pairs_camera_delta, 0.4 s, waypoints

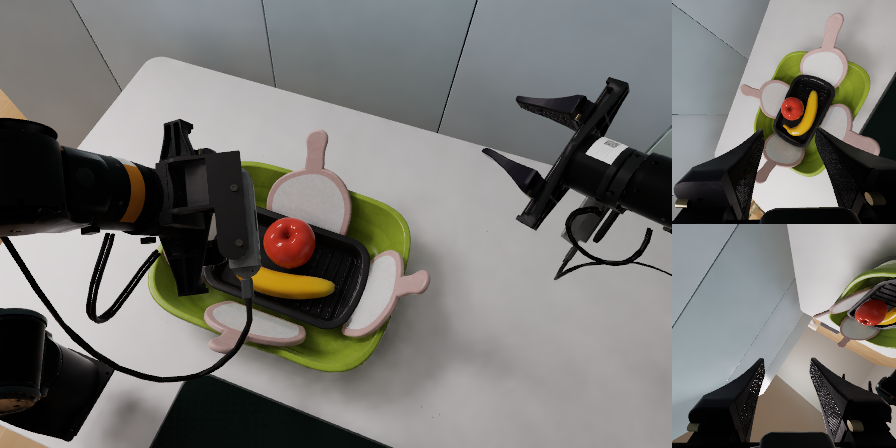R 195 -103 511, -64 -49 59, -50 85 17, 58. L -115 -11 498, 35 6 93, 12 99 -11, 60. Camera 700, 0 -47 -88

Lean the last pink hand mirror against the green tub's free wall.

R: position x=+0 y=+0 z=+0 rotation rx=+0.1 ry=+0.1 rz=-0.1 grip=+1 | L: position x=+3 y=-20 z=-1 rotation rx=-0.8 ry=-0.7 rz=-3.9 grip=-1
